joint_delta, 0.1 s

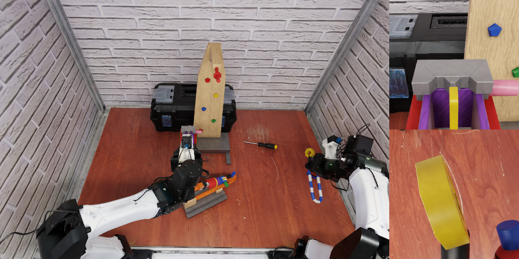R joints -25 70 61 -56 -23 1, 285 -369 182, 52 19 -83, -26 -89 -37, 11. L joints -55 75 44 16 -53 -12, 317 83 251, 99 -2 -16, -2 -100 0, 42. Camera -116 65 887, 63 -1 -78, 1 -100 1

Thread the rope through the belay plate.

R550450548448379523489 L500500500500500500458
